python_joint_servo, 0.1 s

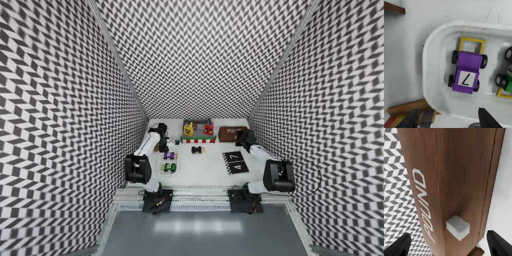R joints -4 84 48 -2 -3 88, 415 -320 132, 77 0 -64, -64 1 -77, 81. L joints -5 92 74 -65 2 79, 311 272 128, 12 -6 -99, -99 -10 -11, 64. Camera -112 59 896, 63 1 -77, 0 -100 -1
right.servo_j([-0.066, 1.473, 0.836, -0.041, -0.047, 1.543])
right.gripper.move(0.081)
left.servo_j([-0.090, 1.599, 1.298, -1.132, 0.039, 1.386])
left.gripper.move(0.064)

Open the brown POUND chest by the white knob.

right.servo_j([-0.066, 1.474, 0.845, -0.047, -0.049, 1.542])
right.gripper.move(0.080)
left.servo_j([-0.114, 1.634, 1.287, -1.178, 0.000, 1.414])
